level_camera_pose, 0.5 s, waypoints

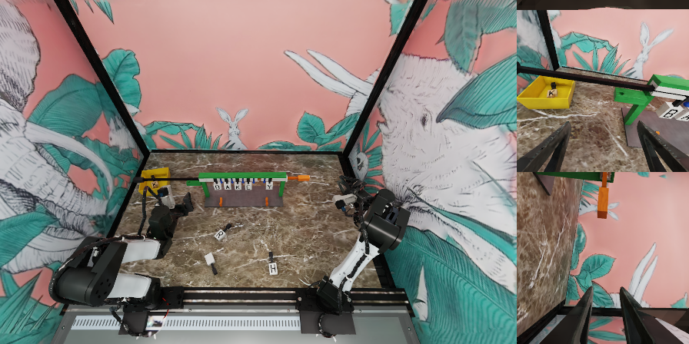R 368 724 543, -62 -1 78, -4 -100 -5, 37. L -328 759 478, -5 22 97, 98 -17 9, 90. Camera 897, 1 78 63, 100 -1 0
R592681386438499578496400495037 L418690369495522597598483509090

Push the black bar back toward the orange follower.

R598684386436500577501400501037 L402686367499524597595470508091
